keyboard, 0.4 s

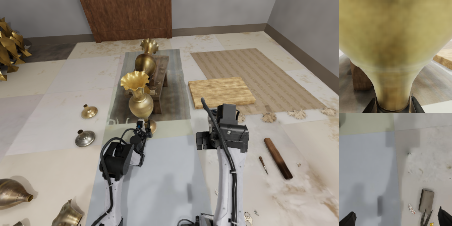R 149 569 353, -3 88 48, 100 1 4, 92. L -173 760 621, 15 -13 98, 99 0 -15, 36. Camera 891, -3 74 67, 100 4 0

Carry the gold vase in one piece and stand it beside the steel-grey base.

L> a36 w3 q4 x11
